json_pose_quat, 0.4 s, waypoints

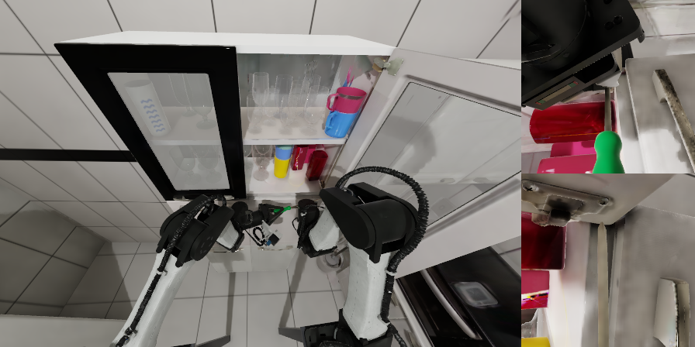R 412 -280 11, 83 -42 -37, -44 -8 -90, 5. L 382 -149 14, 25 -97 -5, 5 6 -100, 19. Camera 54 -21 582, 69 -9 -72, -11 -99 2
{"right": {"position": [0.412, -0.280, 0.011], "rotation": [0.228, -0.524, 0.640, -0.514], "gripper": 0.005}, "left": {"position": [0.382, -0.149, 0.014], "rotation": [0.109, -0.071, 0.720, -0.682], "gripper": 0.019}}

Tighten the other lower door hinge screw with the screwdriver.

{"right": {"position": [0.412, -0.281, 0.011], "rotation": [0.228, -0.519, 0.641, -0.518], "gripper": 0.000}, "left": {"position": [0.381, -0.150, 0.014], "rotation": [0.110, -0.065, 0.718, -0.684], "gripper": 0.053}}
